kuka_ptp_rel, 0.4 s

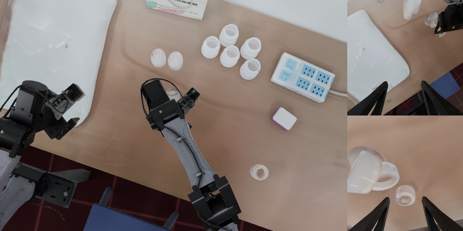R joints 47 129 105 -67 2 69, 294 4 28, 0 -3 -100, -38 -92 3, 67. L joints -1 59 56 -62 15 28, 230 266 168, 39 -26 -89, -53 -85 1, 69. Camera 208 -39 1412, 8 3 -100, 33 -94 0

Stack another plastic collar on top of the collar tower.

R: PTP_REL {A1 -0.08, A2 0.06, A3 -0.32, A4 0.41, A5 0.00, A6 -0.08}
R: GRIP(68.4)
L: GRIP(69.9)
